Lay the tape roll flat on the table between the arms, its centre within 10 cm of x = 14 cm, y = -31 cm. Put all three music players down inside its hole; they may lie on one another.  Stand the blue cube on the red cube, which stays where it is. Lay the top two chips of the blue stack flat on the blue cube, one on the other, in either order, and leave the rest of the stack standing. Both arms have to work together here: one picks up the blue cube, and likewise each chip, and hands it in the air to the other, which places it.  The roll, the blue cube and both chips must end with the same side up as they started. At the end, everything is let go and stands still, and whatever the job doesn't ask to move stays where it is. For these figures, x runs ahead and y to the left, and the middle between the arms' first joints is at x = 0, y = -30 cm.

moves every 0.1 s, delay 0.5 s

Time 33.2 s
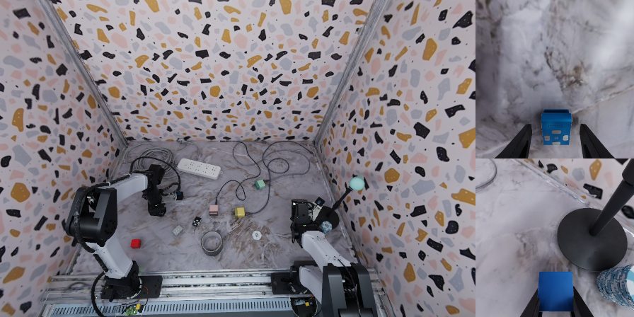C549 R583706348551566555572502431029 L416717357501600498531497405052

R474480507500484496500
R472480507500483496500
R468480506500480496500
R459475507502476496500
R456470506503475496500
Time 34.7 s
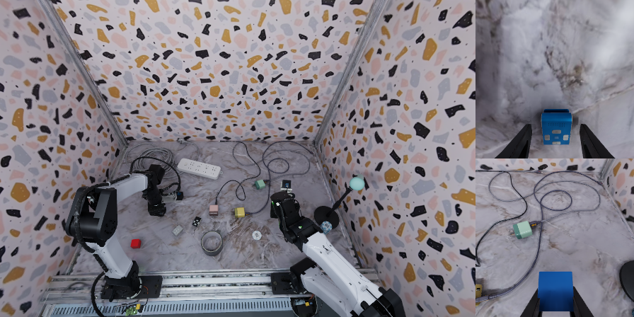C549 R549682353513559580599491491029 L416717357500600498531498405052

R481490501502489499500
R484490502502492500500
R488493503502494501500
R490495504503496502500
R491498504503496502500
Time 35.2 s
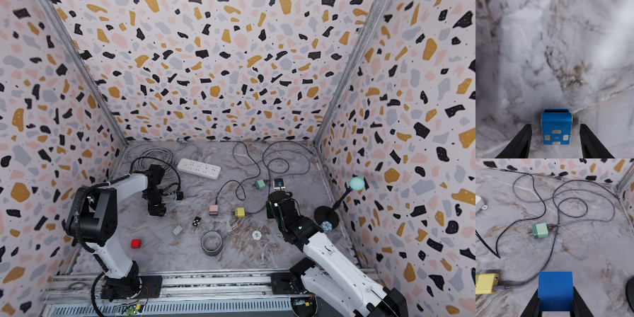C549 R542678352503558581599487506029 L416717357500600498531498405052

R491501504503497502500
R492502503502497501500
R493500503502497501500
R493498503502498501500
R493498503502498502500
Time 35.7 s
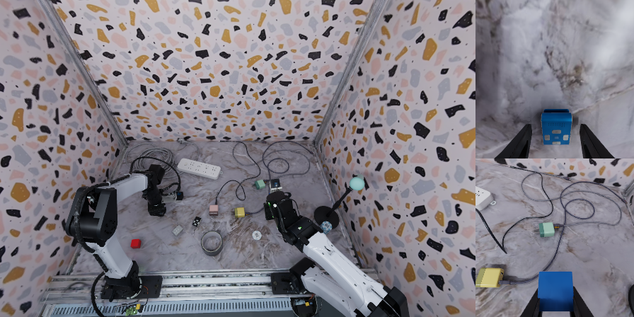C549 R540678352499558581598486512029 L416717357500600498531498405052

R493499502501498502500
R493499502
R493499502
R493499502
R493499502
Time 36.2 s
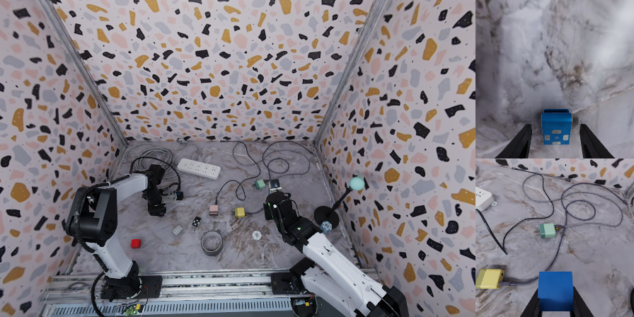C549 R540679352498558582598486512029 L416717357500600498531498405052

R494499502
R495498502
R498499501
hold
hold
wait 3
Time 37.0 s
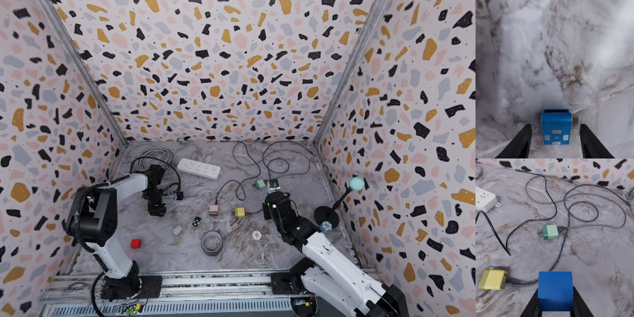C549 R538679353496557582598487514029 L416717357500600498531498405052

L500500500500500500495
L500500500500500500495
L500500500500500500491
L500500500500500500491
L500500500500500500491
L500500500500500500491
L500500500500500500491
L500500500500500500491
L500500500500500500491
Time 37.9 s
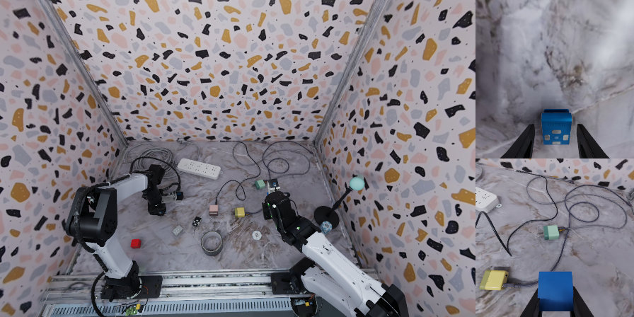C549 R538679353496557582598487514029 L416717357500600498531498405043

L500500500500500500491
L500500500500500500491
L500500500500500500495
L500500500500500500495
L500489500500500500495
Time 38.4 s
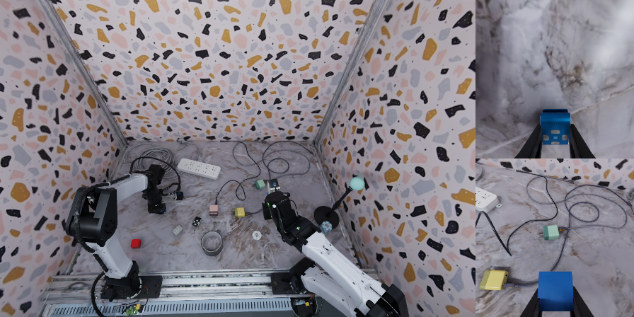C549 R538679353496557582598487514029 L416717357500600498531498405028

L500478500500500500506
L511462494501501500500
L523447491503503500500
L534448486504504500500
L538456482503503500500
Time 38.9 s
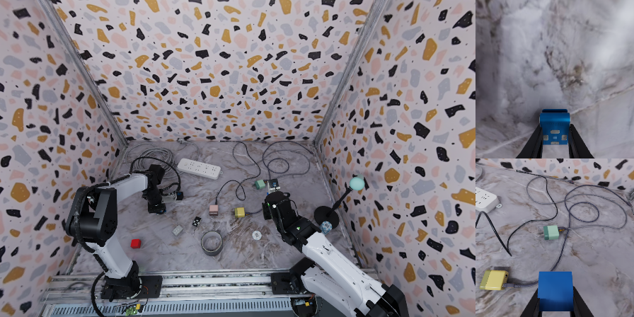C549 R538679353496557582598487514029 L416717357500600497531497405027

L536468478501502500500
L524478484
L526482486502499499500
L531484488503499499500
L539485486503501499500
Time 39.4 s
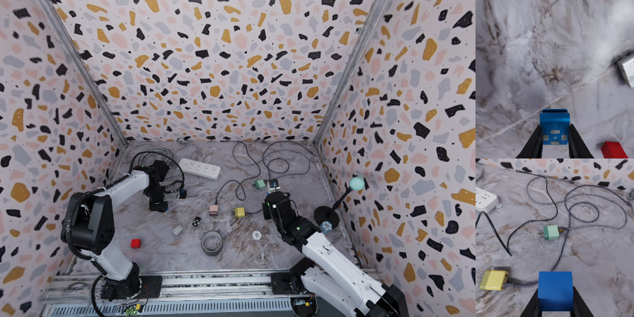C549 R538679353496557582598487514029 L423706353500600498525498403027

L533486490503500498500
L532486490503499498500
L533487488503499497500
L540488484503500497500
L533489487503500497500
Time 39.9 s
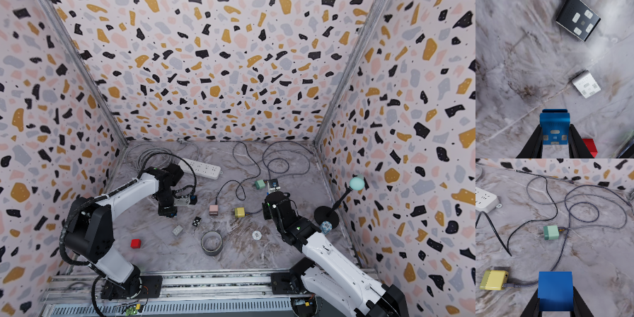C549 R538679353496557582598487514029 L436702345498600494519495402027

L532487486503499496500
L534486484502499496500
L539484480502500496500
L533485484502500496500
L532490484501499497500
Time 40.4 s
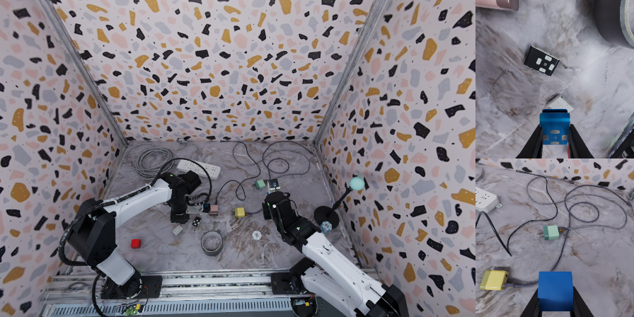C549 R538679353496557582598487514029 L449701338496600495513496401027

L532494483500499497500
L535496482501500497500
L534495483501500497500
L529497489501499497500
L525498494501498497500
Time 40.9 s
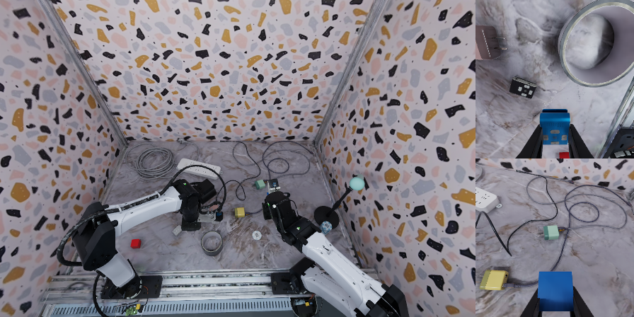C549 R538679353496557582598487514029 L461698330498600497508497400027

L521500495501498497500
L520499496501498496500
L519498498502499496500
L517496501502499495500
L516498502502499495500
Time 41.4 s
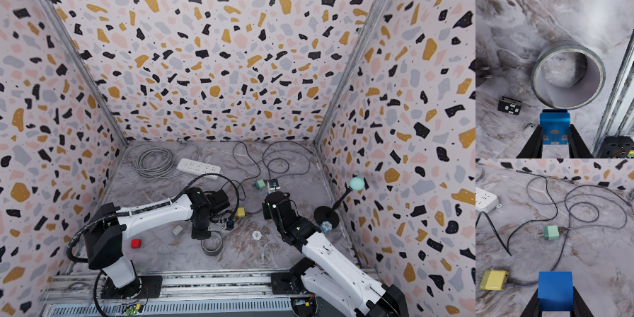C549 R538679353496557582598487514029 L471699323496600497504497400027

L515499503502498495500
L514502502502498495500
L514503501502499496500
L512501501501499496500
L509501501501499497500
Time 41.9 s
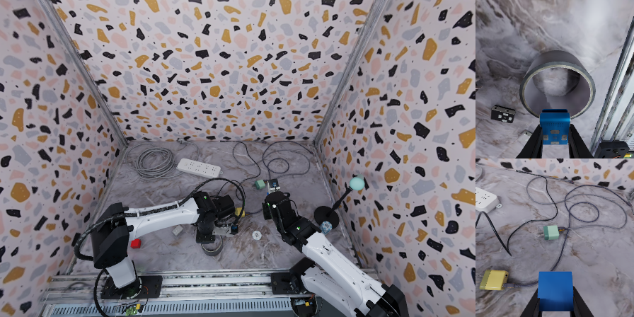C549 R538679353496557582598487514029 L474701321495600496504496400027

L507499501501499497500
L507499501501499497500
L506499501
L506499501
L506499501
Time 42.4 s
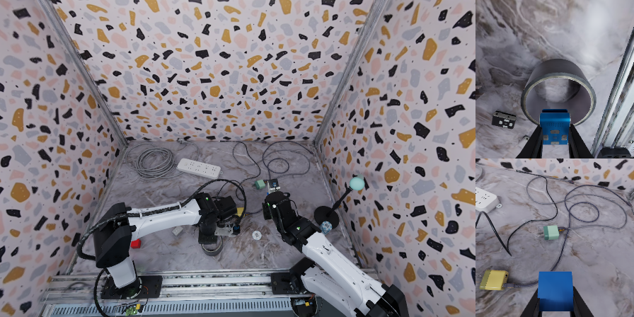C549 R538679353496557582598487514029 L477702321497600497504497400027

L506498500
L506498500
L505499500
L505499500
L506498500
L505498500
L505498500
L506498501
L505498501
L506498500
L506498500
L506498500
L508498501501498496500
L511497501501498495500
L510497501501498495500
L508497500500498496500
L504498500500499498500
L501498499500500500500
hold
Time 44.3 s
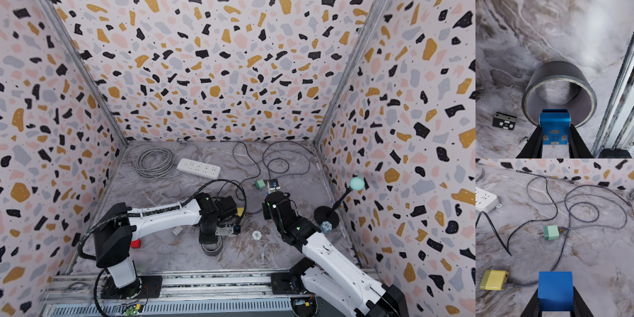C549 R538679353496557582598487514029 L477702321498600498504498400027

hold
L501498500
L501498500
L501498500
L502498500
L502498500
L502498500
L502498501
L502498501
L502498501
L502498501
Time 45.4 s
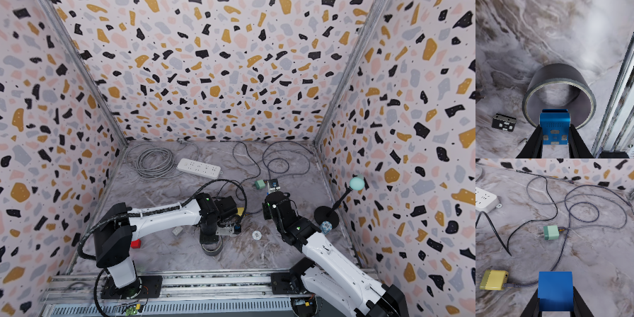C549 R538679353496557582598487514029 L478702321498600498505498400027

L502499501
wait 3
L501507499
L501514497
L500526497
L498537497
L499536499
L502530501
L505520503502500497500
L504516502502500497500
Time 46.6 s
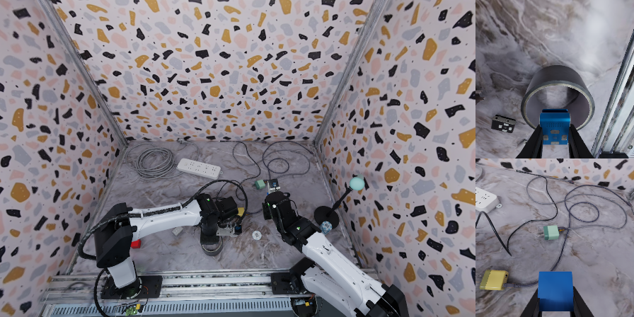C549 R538679353496557582598487514029 L478704320499600498505498400027

L502513502
L500512501
L499509500500500500514
L498507500500500500505
L497505499
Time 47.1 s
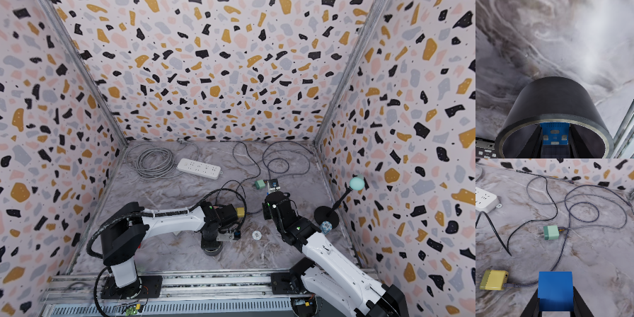C549 R538679353496557582598487514029 L478714320498600498505498400027

L497505499500500500495
L496505499
L496505499
L496505499
L496494499
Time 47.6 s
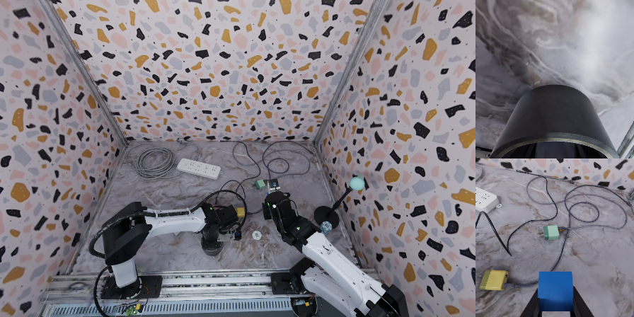C549 R538679353496557582598487514029 L479716320499600498505498400035

L496483499
L498468500499498500500
L500454503499496498500
L501451503499494497500
L500455504496488495500
L497462506492482495500
L498467510490477495500
L500470511490475494500
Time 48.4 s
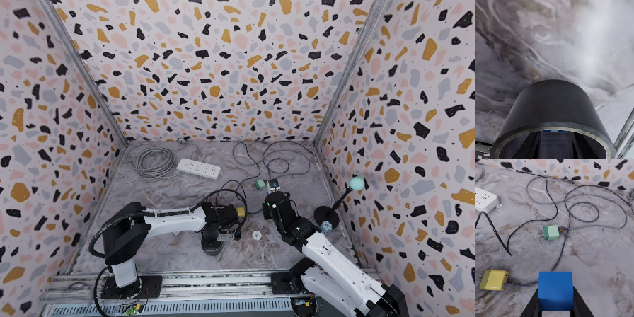C549 R538679353496557582598487514029 L479713320498600497505497400032

L503474510489474494500
L503479510488474494500
L504482512487474495526
L505483513487473495526
L506483514487473495515
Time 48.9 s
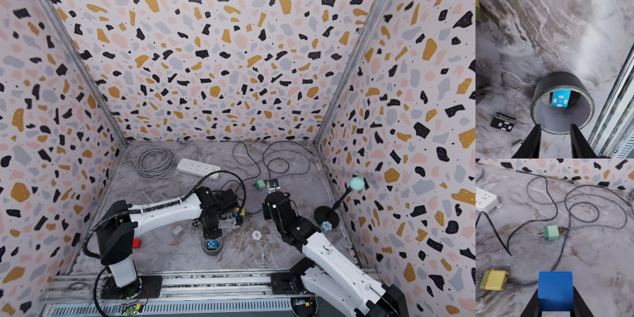C549 R538679353496557582598487514029 L481697325507600493525492403032

L507483515487474495500
L507484516486474494500
L507485517486474494500
L506486516486474494500
L508485517486474494500
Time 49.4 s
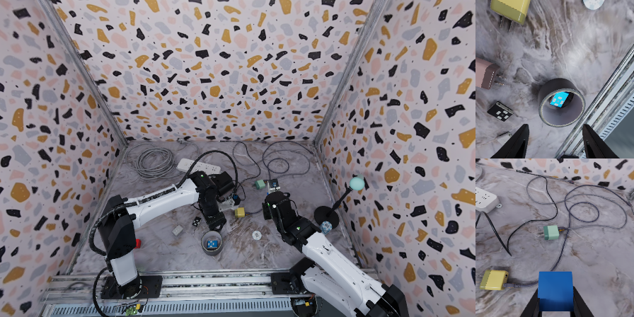C549 R538679353496557582598487514029 L483690331516598486550480416057

L509484517487474494500
L509484519487474493500
L508485519486474493500
L508485520486474493500
R491499499501498497500 L508485521486474494500
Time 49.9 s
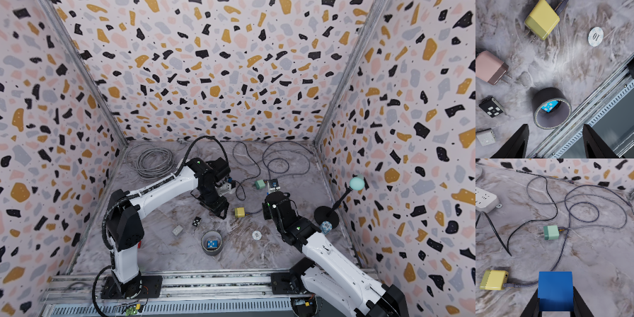C549 R538679353496557582598487514029 L486685339529593480574464443057

R483499498502496494500 L508484521486474494500
R470498495504495489500 L508484520486475494500
R465496495506495486500 L506485519486476494500
R471491498508498488500 L505488515488481495500
R473484500511500490500 L504489515489482495500
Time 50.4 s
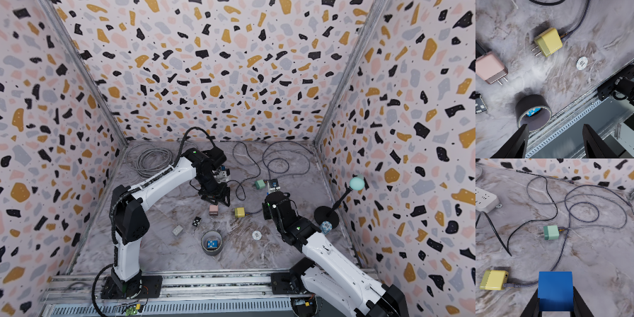C549 R538679353495557582598487514029 L489680347541589479584454470057

R471482500513501490500 L505488515489483495500
R468483498512499490500 L505489515490483495500
R468486496512500489500 L504491513491486496500
R473486496512501490500 L504494509493488496500
R475486496512501491500 L504495508495491496500
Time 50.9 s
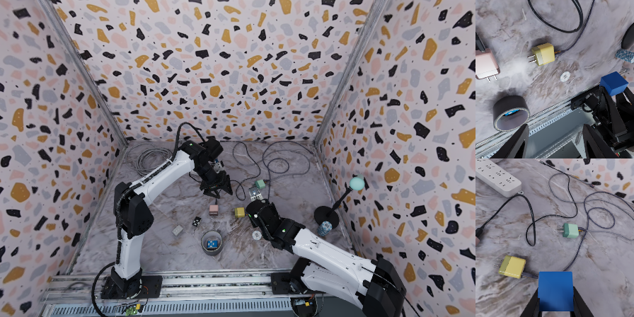C549 R523682348493557582591470528029 L491676354552583480585448504057

R482487498510502493500 L503496507496493497500
R485487501510502494500 L503500504497495497500
R487487503509502495500 L503503502498497497500
R488489503508502496500 L503505501499498497500
R489489504507502496500 L503504499
